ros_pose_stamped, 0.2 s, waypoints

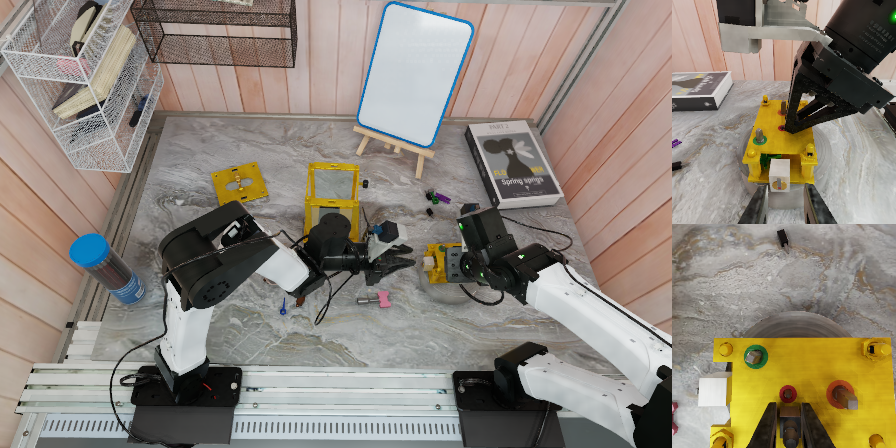R 236 -227 100, 52 3 -86, 5 -100 -1, 13. L 235 -120 120, 11 -98 -16, -99 -11 -1, 23. Camera -151 41 839, 54 -2 -84, 1 -100 2
right_pose: {position: {x: 0.2363, y: -0.2265, z: 0.1003}, orientation: {x: -0.963, y: -0.025, z: -0.269, w: 0.010}}
right_gripper: {position: 0.0134}
left_pose: {position: {x: 0.2348, y: -0.1198, z: 0.1195}, orientation: {x: 0.565, y: -0.511, z: 0.485, w: 0.430}}
left_gripper: {position: 0.0231}

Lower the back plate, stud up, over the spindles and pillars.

right_pose: {position: {x: 0.2327, y: -0.2272, z: 0.0995}, orientation: {x: -0.965, y: -0.025, z: -0.262, w: 0.009}}
right_gripper: {position: 0.0350}
left_pose: {position: {x: 0.2341, y: -0.1199, z: 0.1193}, orientation: {x: 0.563, y: -0.512, z: 0.486, w: 0.430}}
left_gripper: {position: 0.0238}
